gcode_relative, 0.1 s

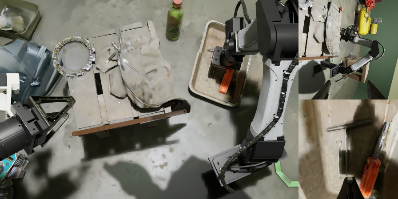R 333 -385 74, 16 -4 -99, -59 -80 -7, 7. L 232 119 540, 25 -85 -47, 6 -47 88, 60. Camera 61 18 1054, 24 -10 -97, -38 -92 0

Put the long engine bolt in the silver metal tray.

T1 G91 G1 X0.2 Y0.2 Z-7.5 A-0.1 B-0.1 C0.1 S0.0
T2 G91 G1 X0.0 Y0.0 Z0.0 A0.0 B0.0 C0.0 S60.3
